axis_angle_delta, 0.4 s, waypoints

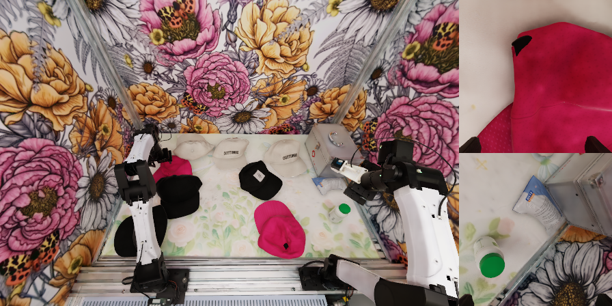R 255 -389 253, 46 -16 -87, 66 -59 46, 92. L 504 407 43, 13 4 -99, 27 -96 -1, 78. Camera -60 58 795, 64 -1 -76, -1 -100 0

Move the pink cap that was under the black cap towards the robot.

right position: 0.0 0.0 0.0; rotation: -0.77 -0.14 0.62 0.1; gripper: 9.3
left position: 0.8 -0.1 -1.5; rotation: 0.03 -1.00 -0.01 1.4; gripper: 7.9
